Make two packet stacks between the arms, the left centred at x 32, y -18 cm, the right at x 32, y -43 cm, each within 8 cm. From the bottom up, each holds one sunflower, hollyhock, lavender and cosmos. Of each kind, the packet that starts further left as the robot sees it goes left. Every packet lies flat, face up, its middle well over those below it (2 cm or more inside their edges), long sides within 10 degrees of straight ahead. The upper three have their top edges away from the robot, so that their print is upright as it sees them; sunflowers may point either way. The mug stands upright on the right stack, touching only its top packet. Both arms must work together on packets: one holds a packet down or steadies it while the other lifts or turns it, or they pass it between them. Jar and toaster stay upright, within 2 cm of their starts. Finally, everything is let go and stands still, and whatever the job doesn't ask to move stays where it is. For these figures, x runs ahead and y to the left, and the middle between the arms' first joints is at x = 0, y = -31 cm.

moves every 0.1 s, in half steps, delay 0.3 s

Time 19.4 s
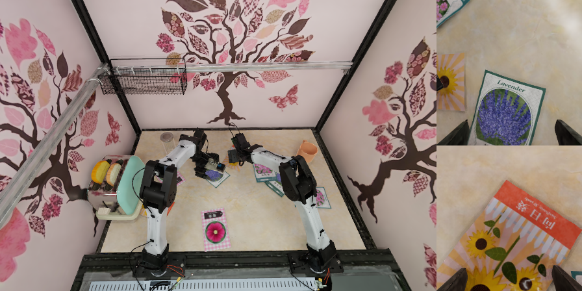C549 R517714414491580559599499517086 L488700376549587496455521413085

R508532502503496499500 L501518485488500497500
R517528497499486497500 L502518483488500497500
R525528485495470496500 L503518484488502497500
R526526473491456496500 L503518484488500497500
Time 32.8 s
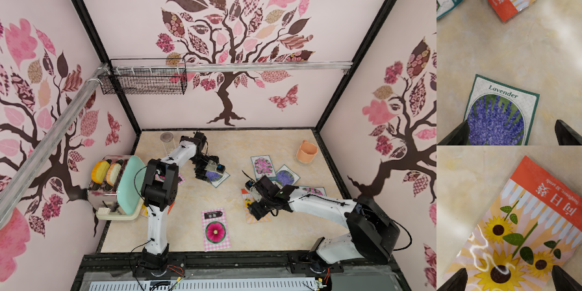C549 R534712338478594526575499567085 L488703374550586490455516412085

R489488510506498505500
R490488511506498505500
R490488511506500505500
R489488510506498505500
R490488511506500505500
R490488511506500505500
R491500509506498505500
R494512508506498505500
R495524506506498505500
R498534504
R498534504
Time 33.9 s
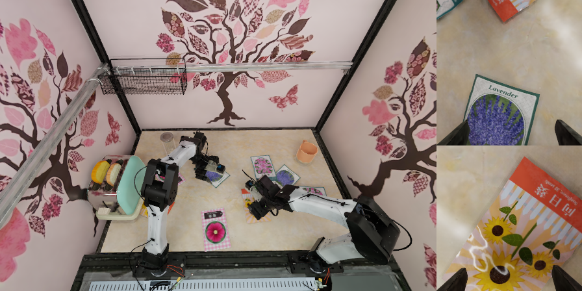C549 R534712338477594527575499567085 L488703374550586490455516412085

R495532506
R494522517501504503500
R491512527501508503500
R492506534501512503500
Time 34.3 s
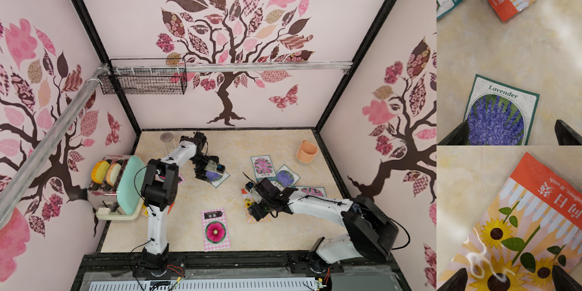C549 R534716338476593528574499567085 L488703374550586490455516412085

R491504538501514503500
R494504526500512500500
R497504516500508500500
R499502511
